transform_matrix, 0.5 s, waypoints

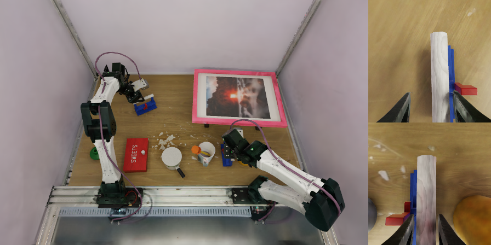R 198 -206 87, 50 1 -87, 1 -100 0, 16. L 491 247 98, 27 -44 -86, -88 -47 -3, 33. Camera -173 16 950, 51 0 -86, 0 -100 0
right matrix: 0.868 0.013 0.496 0.198 0.010 -1.000 0.008 -0.206 0.496 -0.002 -0.868 0.087; gripper: 0.016
left matrix: 0.387 -0.883 0.266 0.491 -0.764 -0.469 -0.443 0.247 0.516 -0.032 -0.856 0.098; gripper: 0.033

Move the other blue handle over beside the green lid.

right matrix: 0.864 0.013 0.504 0.202 0.005 -1.000 0.016 -0.203 0.504 -0.012 -0.864 0.086; gripper: 0.042
left matrix: 0.406 -0.878 0.254 0.487 -0.760 -0.478 -0.440 0.242 0.508 -0.014 -0.861 0.086
